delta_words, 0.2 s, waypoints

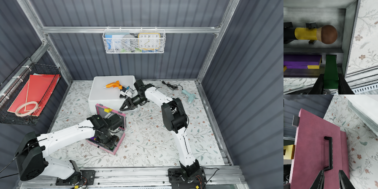R -128 722 480, -85 41 -34, 22 86 47, 23. L -190 778 279, 0 100 1, 92 0 -39, 21. Camera 867, -1 77 64, 100 1 0

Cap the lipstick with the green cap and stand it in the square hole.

R right 0 close 1 L down 2 tipaway 0 close 21
